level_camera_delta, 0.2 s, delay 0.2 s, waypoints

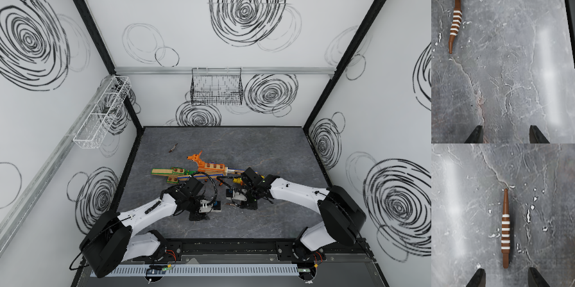R 132 844 323, -34 94 3, 8 -1 100, 38. L -31 831 267, 54 84 -2, -7 3 -100, 40. Camera 886, 0 77 64, 100 -1 0

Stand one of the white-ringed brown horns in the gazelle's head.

R490515501499500503501 L500500499500501501501
